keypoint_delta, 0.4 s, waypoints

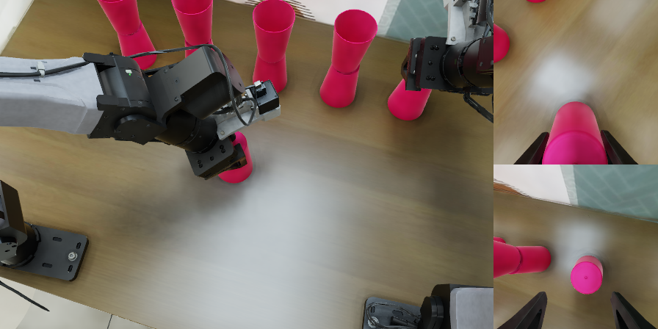R 262 576 402, -8 84 53, 99 11 -3, 68. L -26 638 306, 45 88 18, 38 -1 -93, 49. Camera 705, -1 92 40, 100 1 0

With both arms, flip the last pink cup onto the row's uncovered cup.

R499479476421440506445521499 L490469506525480499519497485
